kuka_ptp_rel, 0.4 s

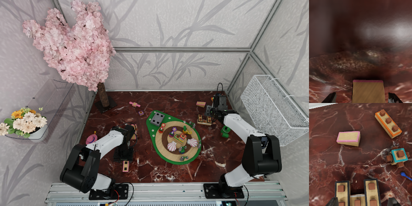R joints 3 91 63 -18 11 13, 434 -312 135, 68 -15 -72, -24 -97 -2, 55. L joints -22 83 43 -62 4 -21, 150 232 24, -21 1 -98, -1 -100 -1, 55. Camera -128 68 882, 64 -1 -77, -1 -100 0

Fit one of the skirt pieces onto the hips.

R: PTP_REL {A1 -0.02, A2 -0.08, A3 -0.14, A4 0.11, A5 -0.01, A6 -0.02}
R: GRIP(55.0)
L: PTP_REL {A1 0.02, A2 -0.10, A3 -0.19, A4 0.10, A5 0.00, A6 0.01}
L: GRIP(55.7)
